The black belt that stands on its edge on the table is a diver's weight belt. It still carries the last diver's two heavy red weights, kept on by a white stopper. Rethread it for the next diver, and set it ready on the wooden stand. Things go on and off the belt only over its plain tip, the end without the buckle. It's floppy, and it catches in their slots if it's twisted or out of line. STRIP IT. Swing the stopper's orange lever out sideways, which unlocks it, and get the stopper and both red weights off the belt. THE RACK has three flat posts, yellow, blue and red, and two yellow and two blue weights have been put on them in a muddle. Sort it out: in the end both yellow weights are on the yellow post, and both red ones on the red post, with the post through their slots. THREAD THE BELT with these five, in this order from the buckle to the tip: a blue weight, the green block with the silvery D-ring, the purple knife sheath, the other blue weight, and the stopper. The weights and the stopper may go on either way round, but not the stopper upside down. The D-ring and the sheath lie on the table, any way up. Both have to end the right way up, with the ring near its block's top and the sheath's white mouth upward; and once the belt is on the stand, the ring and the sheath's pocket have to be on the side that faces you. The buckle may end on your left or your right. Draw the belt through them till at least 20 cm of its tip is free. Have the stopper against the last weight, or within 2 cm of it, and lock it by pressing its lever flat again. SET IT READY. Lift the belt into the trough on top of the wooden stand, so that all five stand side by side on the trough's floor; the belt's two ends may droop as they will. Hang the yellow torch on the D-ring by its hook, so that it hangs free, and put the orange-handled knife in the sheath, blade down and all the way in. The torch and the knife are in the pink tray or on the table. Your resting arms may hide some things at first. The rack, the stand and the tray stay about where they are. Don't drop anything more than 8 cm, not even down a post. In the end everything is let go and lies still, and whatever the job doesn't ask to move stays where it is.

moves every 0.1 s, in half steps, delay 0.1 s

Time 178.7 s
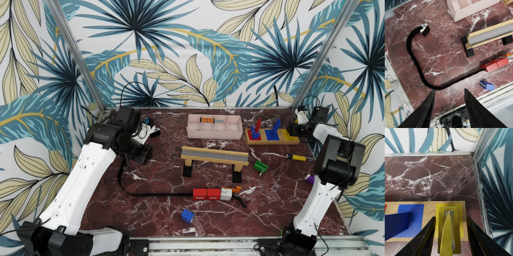C552 R632701411500576565600500501052 L459659343516592536591500459052

R493518490493500503500
R493518490493500503500
R494494472495500502500
R497472453495500502500
R496426451
R503364462
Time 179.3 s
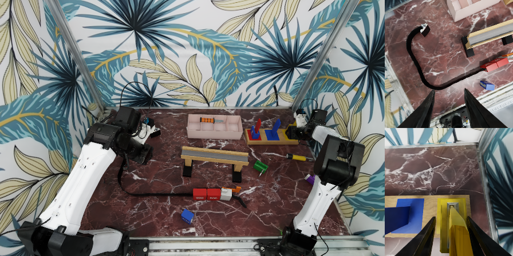C552 R630704407498579561600502501052 L459659343516592536591500459052

R508326474
R508354488505500498500
R504354489
R474374476506500499500
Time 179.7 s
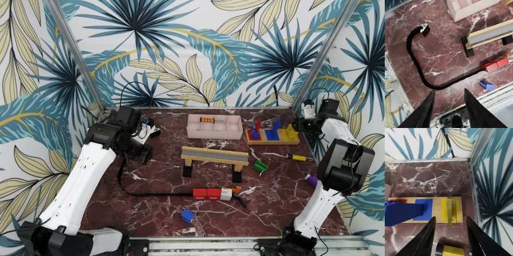C552 R631686406498577563600501501052 L459659343516592536591500459052

R452368471513500501500
R425396468524500500500
R408426470533500501500
R420458478531502502500
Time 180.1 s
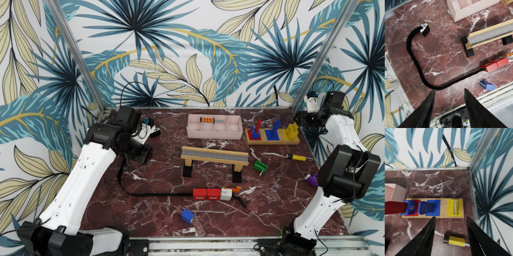C552 R622672401496573568600502503052 L459659343516592536591500459052

R434468494537506499500
R439460505545508498500
R443450503549510496500
R438438508553508496500
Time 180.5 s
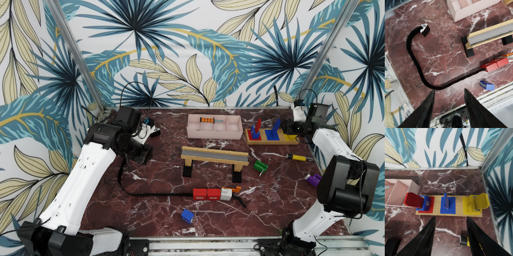C552 R607679397494567574600504505052 L459659343516592536591500459052

R437430510557510497500
R440434509556510497500
R440442507556512499500
R440444509556512499500
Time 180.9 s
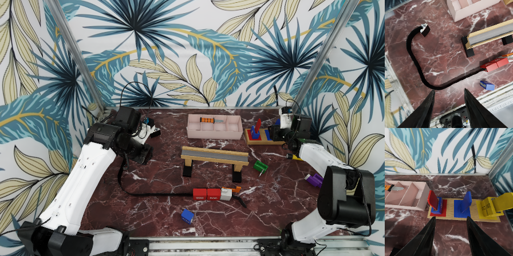C552 R593680395492553584600502508052 L459659343516592536591500459052

R451444508553514501500
R470460511548514501500
R487478515545514502500
R495500513538514503500
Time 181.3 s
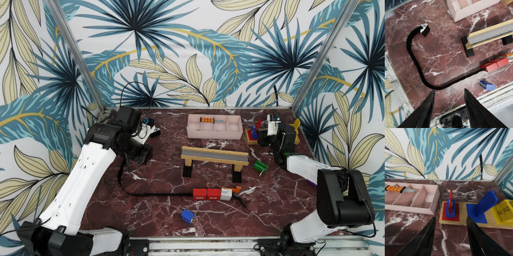C552 R584683394492541591600501508052 L459659343516592536591500459052

R502526514528512503500
R506522515523510503500
R510512517523510503500
R511502515522508501500
